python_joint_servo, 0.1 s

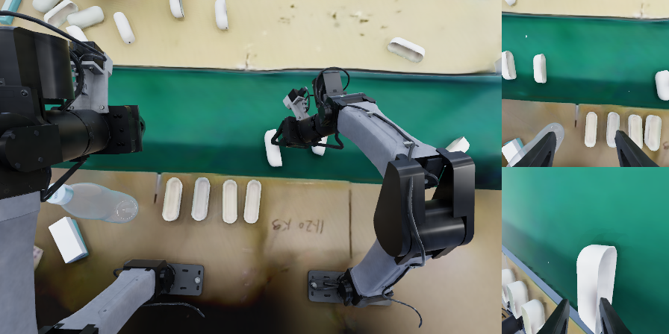R joints 12 115 76 -42 -35 5, 365 -50 37, 1 61 -80, 16 -79 -60, 31. L joints 1 74 96 -82 -1 -2, 277 242 296, 48 4 -88, 7 -100 -1, 59. Camera 103 16 702, 27 1 -96, 5 -100 0
right.servo_j([0.210, 1.999, 1.333, -0.732, -0.619, 0.095])
right.gripper.move(0.031)
left.servo_j([0.024, 1.300, 1.667, -1.429, -0.016, -0.042])
left.gripper.move(0.059)

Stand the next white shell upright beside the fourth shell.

right.servo_j([0.236, 2.023, 1.276, -0.635, -0.604, 0.141])
right.gripper.move(0.029)
left.gripper.move(0.060)
